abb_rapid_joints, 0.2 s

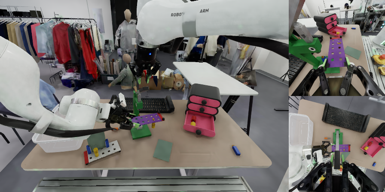R joints 47 -6 0 -101 -8 108 34, 424 -1 356, 25 7 -97, 28 -96 0, 28. L joints -59 -10 24 -147 -110 147 139, 406 33 133, 25 -85 -46, -96 -29 0, 71. Camera -118 11 589, 86 -3 -50, -2 -100 2
T_ROB_R: MoveAbsJ [47.0,-6.1,0.3,-100.8,-8.2,108.1,33.7], vmax, fine, tool0;
T_ROB_R: g_MoveTo 28.4;
T_ROB_L: MoveAbsJ [-58.9,-9.5,24.2,-147.5,-109.9,146.9,139.1], vmax, fine, tool0;
T_ROB_L: g_MoveTo 70.6;

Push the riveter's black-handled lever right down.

T_ROB_R: MoveAbsJ [47.0,-5.7,0.2,-100.3,-8.1,107.9,33.6], vmax, fine, tool0;
T_ROB_R: g_MoveTo 0.0;
T_ROB_L: MoveAbsJ [-57.8,-7.2,25.5,-145.5,-107.5,144.6,137.9], vmax, fine, tool0;
T_ROB_L: g_MoveTo 30.5;
